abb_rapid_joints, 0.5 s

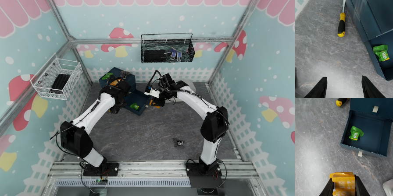R joints 31 108 101 -55 -26 -39, 361 -6 196, 14 59 -80, 97 -25 -1, 30. L joints -25 91 86 -72 -25 -57, 325 233 196, 35 30 -89, 59 -81 -3, 57. Camera -136 30 859, 63 0 -78, 0 -100 0
T_ROB_R: MoveAbsJ [30.7,108.1,101.0,-54.7,-25.8,-39.1], vmax, fine, tool0;
T_ROB_R: g_MoveTo 30.4;
T_ROB_L: MoveAbsJ [-25.3,90.8,85.6,-71.6,-24.9,-56.8], vmax, fine, tool0;
T_ROB_L: g_MoveTo 57.5;

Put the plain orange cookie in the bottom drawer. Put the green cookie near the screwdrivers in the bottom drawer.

T_ROB_R: MoveAbsJ [32.5,119.9,114.5,-49.8,-21.8,-28.1], vmax, fine, tool0;
T_ROB_R: g_MoveTo 0.0;
T_ROB_L: MoveAbsJ [-24.4,87.6,84.8,-71.7,-23.3,-54.0], vmax, fine, tool0;
T_ROB_L: g_MoveTo 58.1;
